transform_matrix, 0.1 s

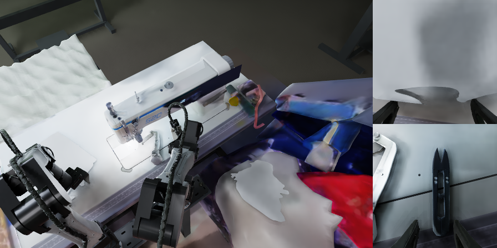R 165 -244 14, 52 -12 -85, -24 -97 -1, 46. L 236 153 14, -17 -7 -98, 39 -92 0, 93. Camera -210 -33 862, 45 -30 -84, -58 -81 -2
right matrix: 0.823 -0.239 0.515 0.165 -0.209 -0.971 -0.116 -0.244 0.528 -0.012 -0.849 0.014; gripper: 0.046
left matrix: 0.904 0.393 -0.169 0.236 0.386 -0.920 -0.073 0.153 -0.184 0.001 -0.983 0.014; gripper: 0.093

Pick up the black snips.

right matrix: 0.822 -0.253 0.509 0.165 -0.214 -0.967 -0.135 -0.249 0.527 0.002 -0.850 0.007; gripper: 0.045
left matrix: 0.897 0.408 -0.172 0.252 0.403 -0.913 -0.066 0.157 -0.184 -0.010 -0.983 0.017
